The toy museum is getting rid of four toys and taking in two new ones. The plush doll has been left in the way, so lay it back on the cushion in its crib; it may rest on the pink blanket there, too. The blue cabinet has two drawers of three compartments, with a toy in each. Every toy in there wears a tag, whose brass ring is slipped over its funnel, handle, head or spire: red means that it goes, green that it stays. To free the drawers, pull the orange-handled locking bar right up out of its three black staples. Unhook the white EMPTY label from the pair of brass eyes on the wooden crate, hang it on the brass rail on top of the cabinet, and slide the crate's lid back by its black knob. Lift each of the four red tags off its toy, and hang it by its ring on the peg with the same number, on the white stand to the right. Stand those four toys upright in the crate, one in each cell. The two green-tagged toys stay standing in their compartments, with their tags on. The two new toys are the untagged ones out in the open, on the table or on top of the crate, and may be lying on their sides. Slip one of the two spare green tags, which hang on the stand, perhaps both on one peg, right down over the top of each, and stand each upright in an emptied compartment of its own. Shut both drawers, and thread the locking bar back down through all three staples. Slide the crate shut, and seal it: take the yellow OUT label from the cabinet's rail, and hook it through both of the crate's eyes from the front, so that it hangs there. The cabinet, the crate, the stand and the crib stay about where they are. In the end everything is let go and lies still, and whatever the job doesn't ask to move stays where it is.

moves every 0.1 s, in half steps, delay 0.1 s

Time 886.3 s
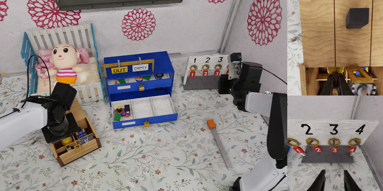C549 R577655411496545589600499505034 L428673355480594529585501553012

L494520501
L493514503
L493512503
L494512499
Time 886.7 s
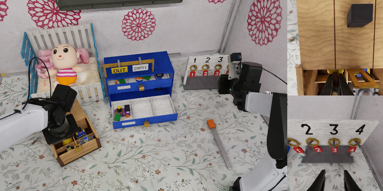C549 R577655411496545589600499505034 L428675355480593530585501553012

L494512499
L494512499
L494510499
L496506499
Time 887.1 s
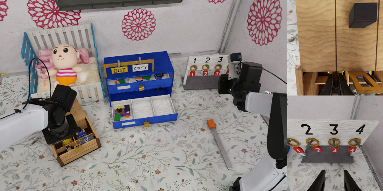C549 R577655411496545589600499505034 L427676355480594529585502553012

hold
hold
hold
hold
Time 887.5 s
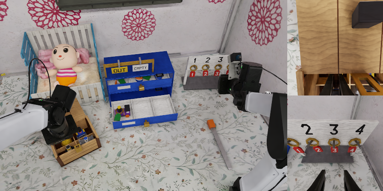C549 R577655411496545589600499505034 L427676355480594528585502553012

R473498483504500503512 L502500500500500498514
R449496469506500503512 L502500500500500498510
R429496453508502503507 L502500500500500498508
R442488461508504501500
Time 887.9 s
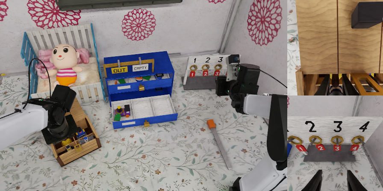C549 R571656407494545589600500507045 L427676355480594529585502553022

R450482463512506502500 L504490503502500498500
R453488457510508502500 L507480505506500499500
R439496444508506503500 L508470510508500499500
R455494455506504503500 L508470510508500499500
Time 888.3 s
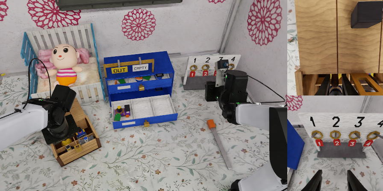C549 R562655402493542590600500508045 L427676355481594528585502553021

R461494458508506503500 L512456502506500499500
R459500454508508503500 L515444495506500499500
R441508441508506503500 L516432489
R457502454506506503500 L514442488
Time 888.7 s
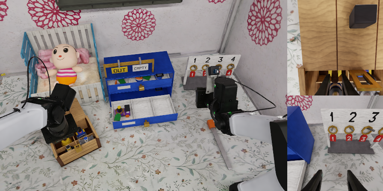C549 R553656395491541591600500510045 L428674355481594529585501553021

R465500457508508503500 L510454488502498500500
R463500455509510504500 L507464485
R449508442508506503500 L507466485498498502500
R466506453506506503500 L506468489
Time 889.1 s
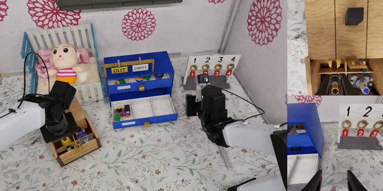C549 R541658387488539591599501513045 L429670352481594527585502552021

R473506459508510503500 L505468495
R468510454508510503500 L504470499
R451520443506508503500 L504472501506498499500
R469518456504510503500 L504474503508498499500
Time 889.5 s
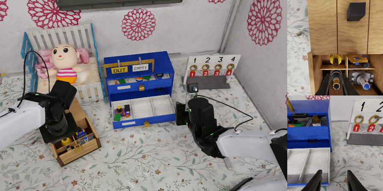C549 R533659381486537592599501515045 L429668351481595526585503553021

R475520459504512503500 L502484502
R472524454506512501500 L500496502
R457530444506508501500
R475524457504510501500 L498502502
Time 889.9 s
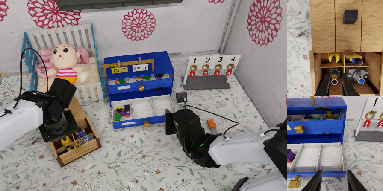C549 R521663372483535592598501518045 L430665352481594529585501553021

R476516465508514503500
R467512466509514506500
R447514458509510506500
R459502470511510508500
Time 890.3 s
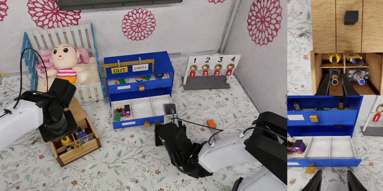C549 R513668365483534592598500518045 L429665352481594529584501553021

R460500473512510510500
R464506471511510508500
R461514467509508506500
R468510472507508505500
